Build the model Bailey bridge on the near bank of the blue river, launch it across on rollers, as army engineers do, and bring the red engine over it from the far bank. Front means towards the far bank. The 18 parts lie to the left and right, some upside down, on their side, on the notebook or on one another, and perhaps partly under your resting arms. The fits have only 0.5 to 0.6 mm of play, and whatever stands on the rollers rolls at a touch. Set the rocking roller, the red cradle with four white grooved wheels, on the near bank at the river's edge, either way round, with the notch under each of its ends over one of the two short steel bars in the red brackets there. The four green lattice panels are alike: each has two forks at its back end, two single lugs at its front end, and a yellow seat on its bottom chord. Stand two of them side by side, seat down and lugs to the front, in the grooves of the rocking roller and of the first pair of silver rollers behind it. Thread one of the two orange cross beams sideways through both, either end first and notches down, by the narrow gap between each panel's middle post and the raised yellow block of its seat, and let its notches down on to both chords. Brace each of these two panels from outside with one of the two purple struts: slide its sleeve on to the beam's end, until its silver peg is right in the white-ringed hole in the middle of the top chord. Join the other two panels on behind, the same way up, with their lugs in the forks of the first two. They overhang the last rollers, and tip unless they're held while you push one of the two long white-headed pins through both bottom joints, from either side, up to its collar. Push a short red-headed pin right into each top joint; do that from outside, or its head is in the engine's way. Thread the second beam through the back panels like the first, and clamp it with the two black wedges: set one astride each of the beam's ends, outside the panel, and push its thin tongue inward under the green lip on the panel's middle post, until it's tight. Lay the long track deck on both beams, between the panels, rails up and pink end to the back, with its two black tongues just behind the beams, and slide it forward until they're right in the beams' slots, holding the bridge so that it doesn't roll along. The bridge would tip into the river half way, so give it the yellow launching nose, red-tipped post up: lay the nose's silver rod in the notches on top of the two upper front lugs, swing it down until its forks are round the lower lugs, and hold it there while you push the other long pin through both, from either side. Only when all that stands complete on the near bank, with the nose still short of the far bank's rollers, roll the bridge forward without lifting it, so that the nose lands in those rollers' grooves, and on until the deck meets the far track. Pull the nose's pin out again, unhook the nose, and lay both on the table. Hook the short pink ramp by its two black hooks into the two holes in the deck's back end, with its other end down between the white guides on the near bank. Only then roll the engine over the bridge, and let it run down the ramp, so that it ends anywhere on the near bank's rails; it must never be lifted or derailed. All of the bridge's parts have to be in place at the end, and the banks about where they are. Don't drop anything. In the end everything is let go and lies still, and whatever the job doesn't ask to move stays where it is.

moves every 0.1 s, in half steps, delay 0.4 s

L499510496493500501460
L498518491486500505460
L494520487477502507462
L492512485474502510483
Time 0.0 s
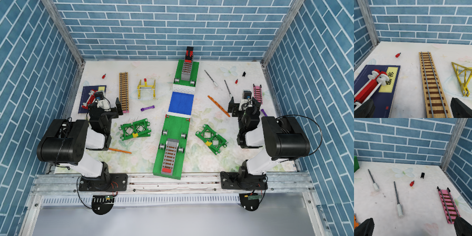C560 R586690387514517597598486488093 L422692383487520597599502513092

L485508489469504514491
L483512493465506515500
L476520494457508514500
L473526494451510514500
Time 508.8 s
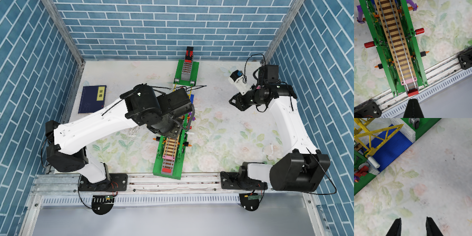C560 R565670368464581546581502559030 L501654321523595523590489458000

R516498512505510496500 L492582470517474507500
R516498512505510496500 L492586478518476505500
R515498514505510496500 L491584487517480504500
R512498511505508496500 L489582494517482504500
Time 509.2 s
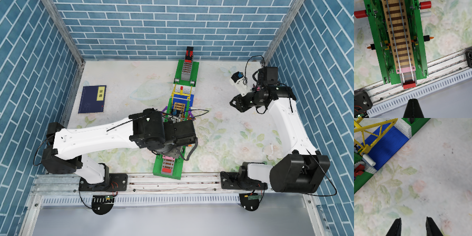C560 R566671368467582546583503555030 L500663310516595526594493468000

R508500506503506497500 L492580499517484504500
R505500503 L491560505514488504500
L492552509514492504500
L492552515514494507500
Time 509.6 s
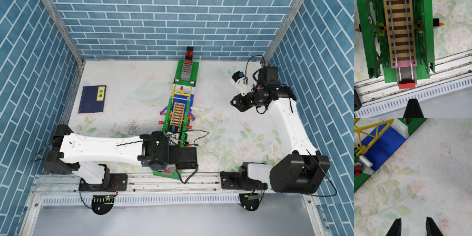C560 R567671369469582548585501553030 L499676303512594531597496475000

L488544513514496509500
L487542519512496511500
L487542522511498509500
L484542524511498512500
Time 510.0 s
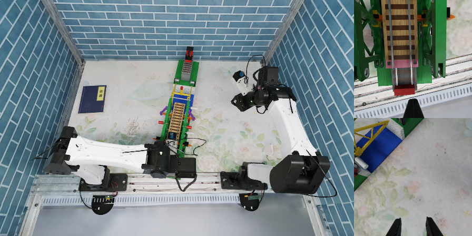C560 R568671369471582549586500551030 L500685302512594533598494480000

L481540524512498514500
L484534527512498514500
L481538527510500515500
L478540527512500516500
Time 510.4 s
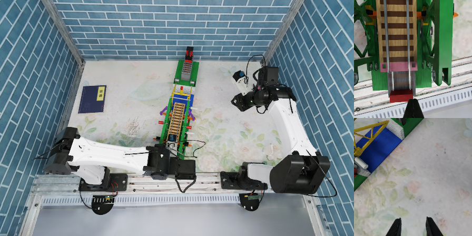C560 R568671369471582549586500551030 L500689302513593533598493481000

L476540527510500518500
L474538525511500519500
L476534524511500519500
L475530520511500519500
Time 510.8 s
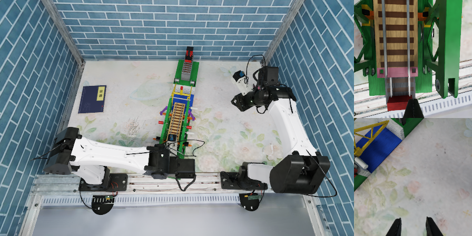C560 R568671369471582549586500551030 L501691303514593534598491482000

L473528518511500519500
L473528518511500519500
L473528518511500519500
L473526518511500519500
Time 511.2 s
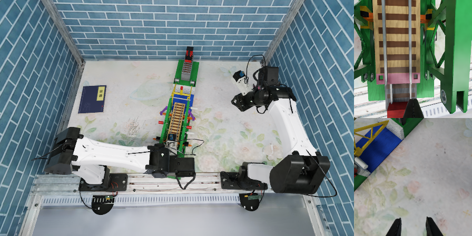C560 R568671369471582550586500551030 L501693305514593534598492482000

L476522515509500516500
L482510510505500512500
L487502506504500507500
L491500502
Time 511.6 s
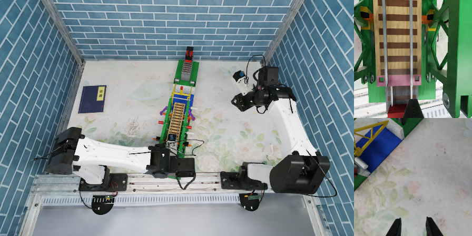C560 R568671369471582550586500551030 L500694305512593536598494482000

hold
hold
hold
hold
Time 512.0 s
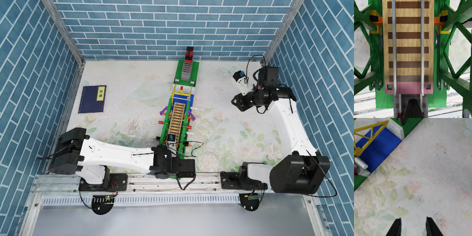C560 R568671369471582550586500551030 L498696307507592539598500482000

hold
hold
hold
hold
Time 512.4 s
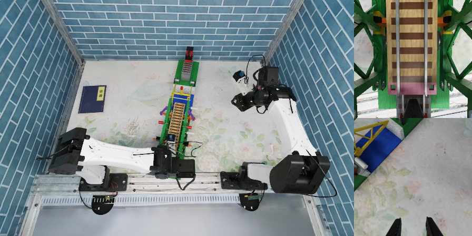C560 R568671369471582549586500551030 L497696307506592539598501482000

hold
L504502502
L507502505500500497500
L508504506
L508506509
L506506513
L505506514499502498500
L505506514
L505506514
L506506516
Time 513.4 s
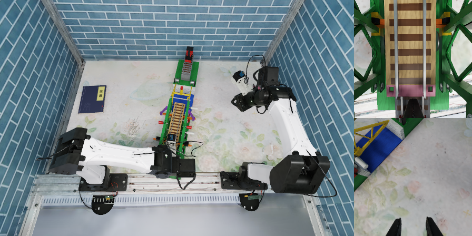C560 R568671369471582549586500551030 L498697308506592539598501482000

L507506518
L508504522
L510504523
L511502525
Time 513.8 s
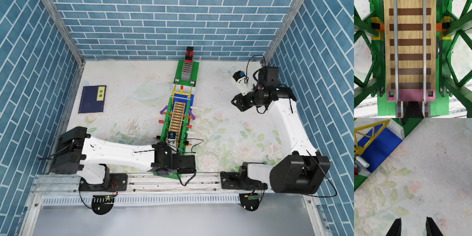C560 R568671369471582549586500551030 L498697310506592539598501481000

L514502525
L515500524
L517498525498502494500
L518496524498502494500
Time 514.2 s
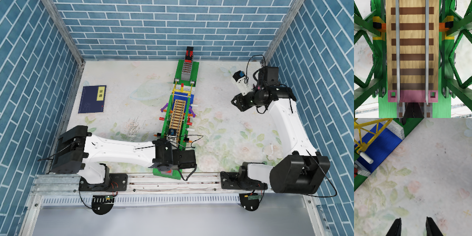C560 R568671369471582549586500551030 L498697314505592540598502482000

L521496524498502494500
L523494523496502493500
L521494521498502491500
L522494516498502491500
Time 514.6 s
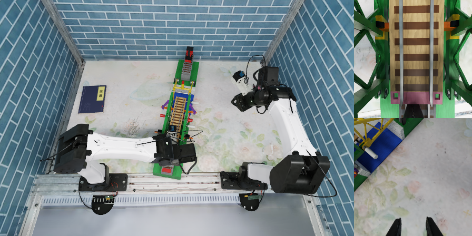C560 R568671369471582549586500551030 L498698318504592540598503482000

L522494513498502491500
L522494513498502491500
L520492514498502491500
L522492516498502491500
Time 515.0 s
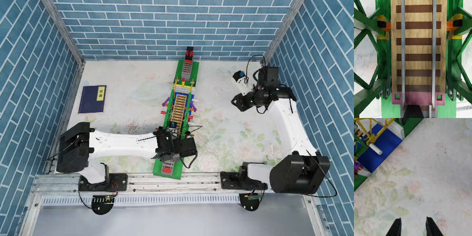C560 R568671369471582549586500551030 L498698322504592540598504482000

L521492511498502491500
L521494508498500491500
L520494504496500493500
L518494503496500493500
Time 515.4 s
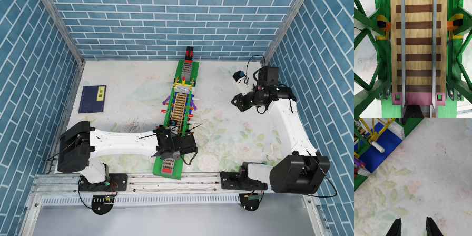C560 R568671369471582549586500551030 L498698324504592540598504482000

L517492501498500491500
L516492500498500491500
L516494500499500493500
L511494501
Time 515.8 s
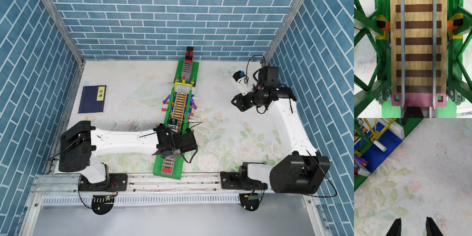C560 R568671369471582549586500551030 L499698325504592540598504482000

L508496501
hold
hold
hold
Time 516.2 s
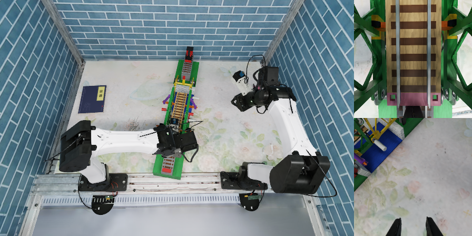C560 R568671369471582549586500551030 L500698325506592539598502482000

hold
L501498504
L502498509500502500500
L503500516
L504502520
L505502524
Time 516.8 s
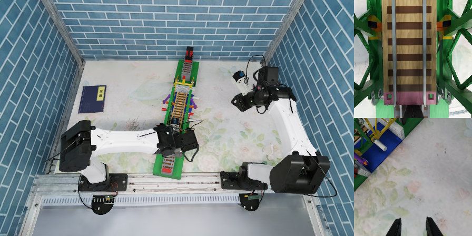C560 R568671369471582549586500551030 L501697325507592539598500482000

L505504524
L505504524
L505504524
L505504524
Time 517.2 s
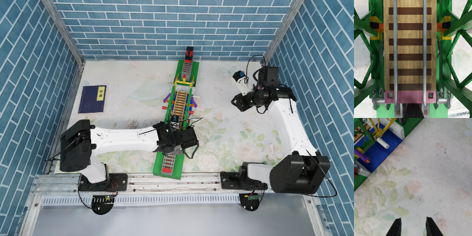C560 R568671369471582549586500551030 L501697328507592539598500482000

L505504524
L507504526
L507504526
L507504526
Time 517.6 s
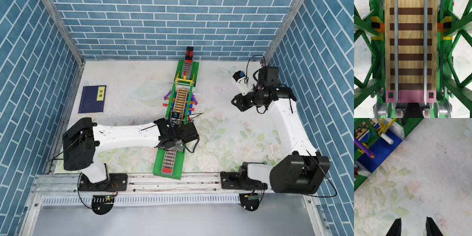C560 R568671369471582549586500551030 L502697332507592539598500482000

L507504526
L507504526
L507504526
L508504527
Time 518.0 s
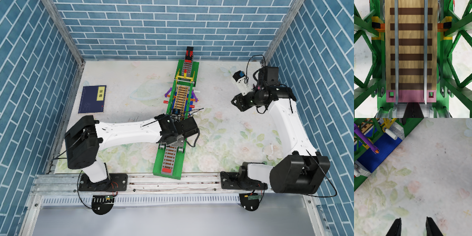C560 R568671369471582549586500551030 L502697336507592539598500482000

L508504527
L508504527
L508504527
L508504527
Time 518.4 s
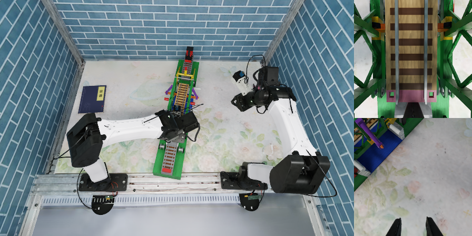C560 R568671369471582549586500551030 L503697340507592538598501482000

L508504527
L508504527
L507504523
L506506516
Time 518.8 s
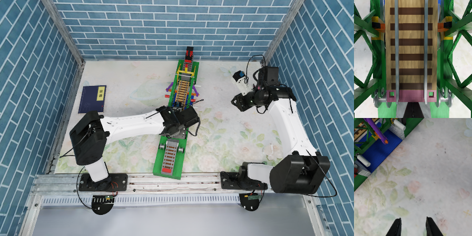C560 R568671369471582549586500551030 L504697345506592538598501482000

L505506514
L505506514498502501500
L506506516
L505506514
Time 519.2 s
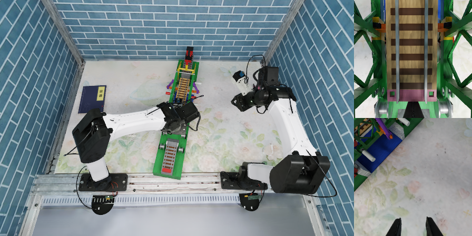C560 R568671369471582549586500551030 L504697349506592539598501482000

L504506510
L501506507
L501506504
L501506502
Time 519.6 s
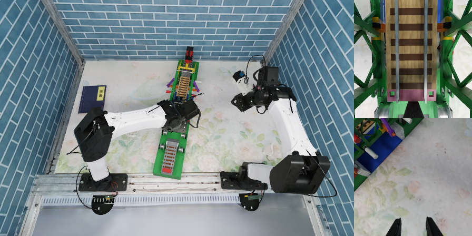C560 R568671369471582549586500551030 L505697351507592538598501482000

L501506502
L501506502
L501506502
L501504502
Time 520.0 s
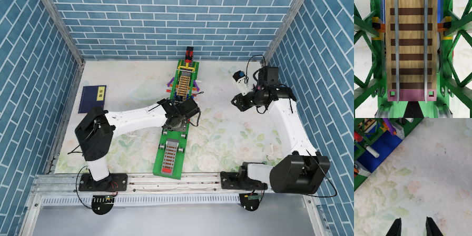C560 R568671369471582549586500551030 L505697352507592538598501482000

hold
hold
hold
hold
L503500503
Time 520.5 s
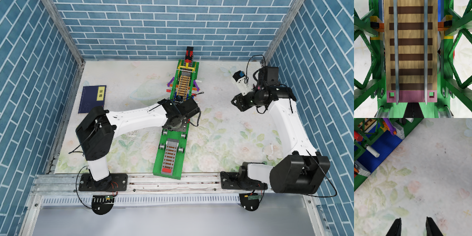C560 R568671369471582549586500551030 L505697352506592538598501481000

L502500506
L504500510
L502500514
L503500516
L502500517
L502500514
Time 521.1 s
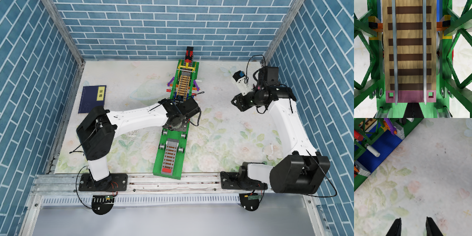C560 R568671369471582549586500551030 L505697353506592538598501481000

L501500513
L501502510
L501502507
L501502507
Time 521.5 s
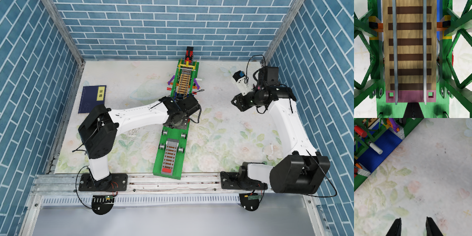C560 R568671369471582549586500551030 L506697355506592538598501481000

L501500507
L501500504500498500500
hold
L500500500
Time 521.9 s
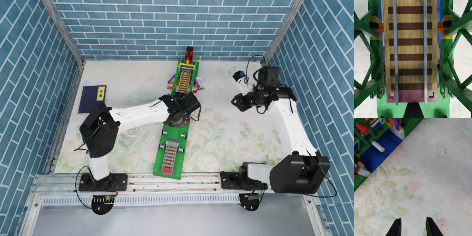C560 R568671369471582549586500551030 L506697357506592538598501481000

L500500494
L501500492
L501500492502500499500
L499500493
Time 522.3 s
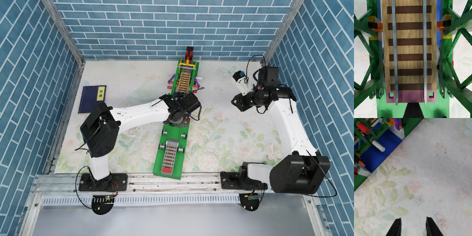C560 R568671369471582549586500551030 L506698357506593537598501481000

L498500494
L498500494
L498500494
L498500494
L498500494
L498496494
L499494496
L499492498
L497492500
L497494500
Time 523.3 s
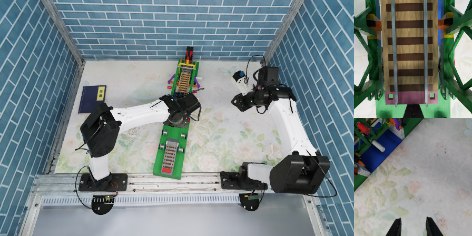C560 R568671369471582549586500551030 L506699357506593537598501481000

L497496500
hold
hold
hold
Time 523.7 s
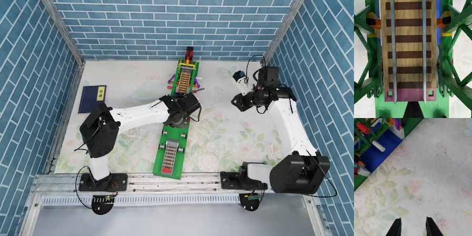C560 R568671369471582549586500551030 L506698356507592538598500481000

hold
hold
hold
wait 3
R497498500500492503500 L496496493498500501500
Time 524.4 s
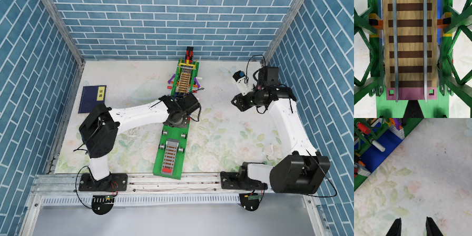C560 R568671369471582549586500551030 L506697356507592538598501481000

R496496501500484506500 L491492487498498504500
R489492523504472507500 L490478474
R479486545508460509500 L488464465
R464490566511454512500 L487452464500500497536
R454498572511450512500 L482450468499502496536
R458500555509460511500 L483464478500500497524
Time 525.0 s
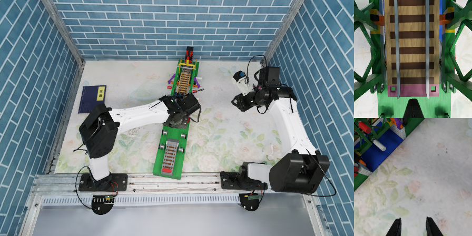C560 R569672370468582548585502553030 L505698355505593537598502481000

R456502559513462512500 L467470484497502497500
R456502565516462512500 L454472487
R456502568516464512500 L448472489496504498500
R453508571513464512500 L442462498495508494500
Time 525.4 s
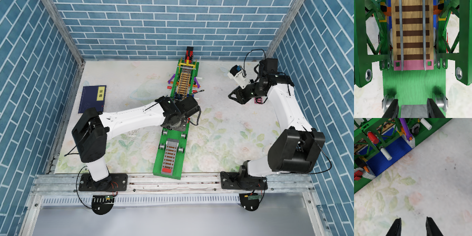C560 R565673379456580541573506568030 L504690350507592538598501480036

R449510569513464515500 L435460501492512491500
R449508566513466515500 L436464500491514492500
R449514560512466516500 L443462510492520488500
R448516556510466515500 L449464518495524486500
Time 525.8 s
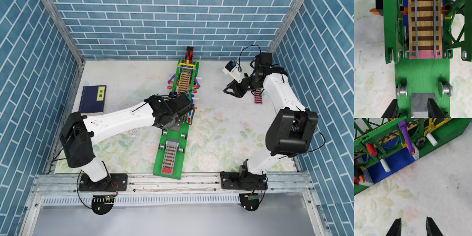C560 R561676389446576536562507578030 L497684348509592539598499480036

R450514552510468515500 L454468524497526484500
R449516548509470516500 L464468534500528482500
R449518542506472516500 L473468545501532480500
R451518541506474516500 L478470554504534478500
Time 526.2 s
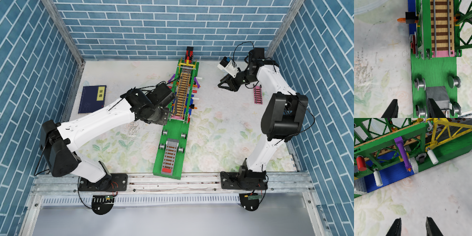C560 R556680400437571531550508586030 L486676350515591539597493478036

R452520536506474516500 L491468566510534475500
R453520531505476514500 L503460577516536473500
R453520531505476514500 L513456587519538470500
R454518524503478516500 L520462599523536472500
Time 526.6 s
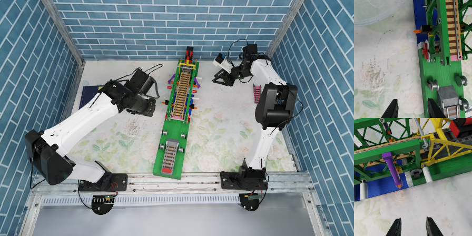C560 R551683410429566526539505592030 L476671357523590538595487473036

R458518518502480514500 L526472602524536473500
R460518511502482514500 L530476601527536473500
R463516509501482513500 L536474604530534474500
R464516505501484513500 L539472609533534474500
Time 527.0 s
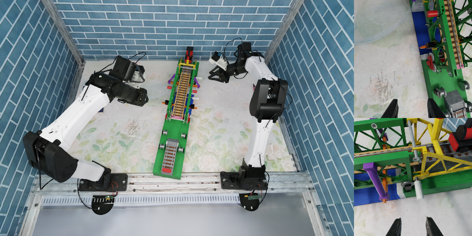C560 R546686418424561523530502595030 L470667368534585539591480463036

R464514502501486510500 L542472609534532475500
R469514495498488510500 L547474608536530477500
R472510495498490507500 L548476607534528478500
R476508497498490507500 L551476604535528480500
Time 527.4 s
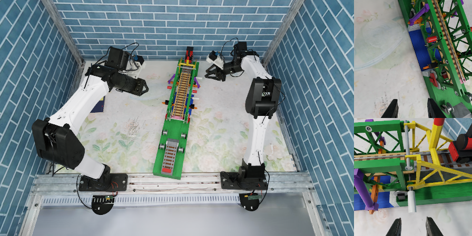C560 R543688423420557520524500597030 L470667381545579541585476452036

R481510493497492505500 L555476603535526480500
R482510492497492505500 L560480599537526481500
R482510489494494505500 L563480594537524481500
R482510489494494505500 L569484591537524484500
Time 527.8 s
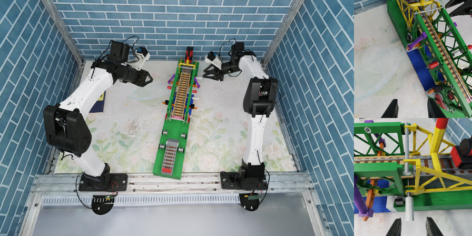C560 R540690424418555518521499598030 L475667395555571545578477442036

R482512489494494505500 L573484590535522485500
R485510489495496504500 L577484585536522487500
R491506492 L581486578535522488500
R496500495 L583490574533522489500
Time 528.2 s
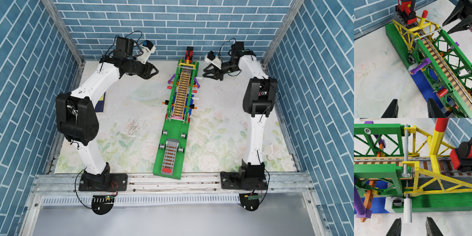C560 R540689424418554518520498598030 L481667408561562548572480434036

L580490568530520489500
L585494561529518491500
L586498555526516490500
L577496549525514492500
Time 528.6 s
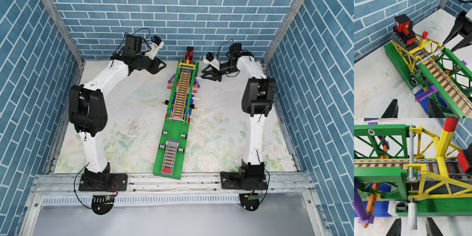C560 R538691423416553515517500598030 L490668420566555552568487428036

L568498544523512493500
R501496502 L554498538519510494500
R501494502 L547498536517508495500
R501496502 L542500530514508495500
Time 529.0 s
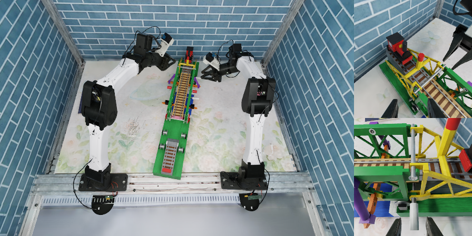C560 R538691423416553514517501598030 L502669427570548552563492422036

R501496502 L537504524514508495500
R501496502 L533506519512508495500
R501496502 L530506519512506495500
R501496502 L531504521512506495500
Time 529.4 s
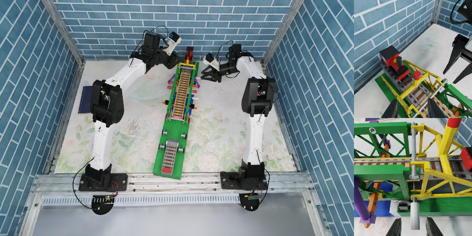C560 R538692423416553514517502598030 L509669431572545553561496421036

R501496502 L527502519510506496500
R501496502 L527502519510508496500
R501496502 L526504517510508496500
R501496502 L520508514507508496500
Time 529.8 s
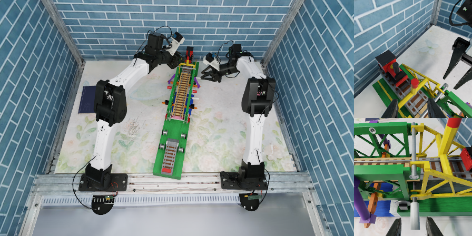C560 R538692423416553514517502598030 L513670432573544553560497420036

R501496502 L516514510506506498500
R501496502 L515512508506506498500
R501496502 L514512509506506498500
R501496502 L514510509506506498500
